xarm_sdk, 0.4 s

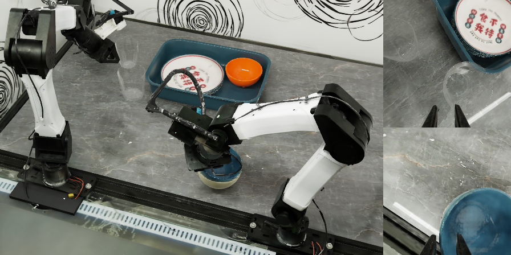R 91 -57 104, 44 27 -86, 53 -85 0, 21. L 367 300 136, 48 -36 -80, -47 -87 11, 20. Camera -765 -302 1089, 68 22 -70, 31 -95 0
right.set_servo_cartesian([90.9, -56.5, 104.1, 179.9, -30.9, 31.8])
right.set_gripper_position(202)
left.set_servo_cartesian([367.2, 300.0, 135.6, 171.8, -36.3, -23.6])
left.set_gripper_position(190)

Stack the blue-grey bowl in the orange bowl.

right.set_servo_cartesian([89.2, -49.9, 98.0, 181.3, -30.6, 32.8])
right.set_gripper_position(156)
left.set_servo_cartesian([367.3, 299.8, 135.4, 171.7, -36.2, -23.5])
left.set_gripper_position(197)
